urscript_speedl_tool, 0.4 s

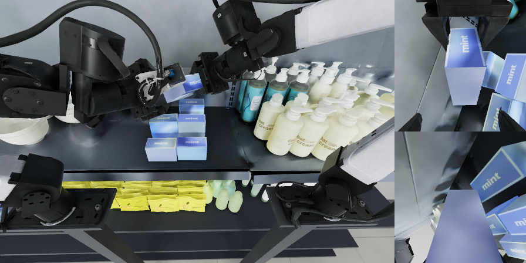R -6 208 443, -62 61 49, 36 78 -52, 40. L -87 190 374, 44 34 83, 34 79 -51, 75. Camera 404, 1 66 75, 100 -1 0

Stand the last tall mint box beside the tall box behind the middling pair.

speedl(in_tool([0.000, -0.001, 0.001, 0.00, 0.00, 0.00]), a=5) # right
rq_move(159) # right
speedl(in_tool([0.000, 0.000, 0.000, 0.00, 0.00, 0.00]), a=5) # left
rq_move(47) # left
